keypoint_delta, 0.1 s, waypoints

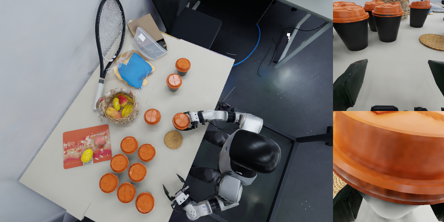R 75 898 174, -96 19 -22, -23 1 97, 69. L 25 899 -122, -59 16 79, 80 0 60, 81. Camera 955, 0 96 27, 100 0 0

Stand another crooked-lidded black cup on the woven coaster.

R488501473506501498502502475 L502502511512500505501502505
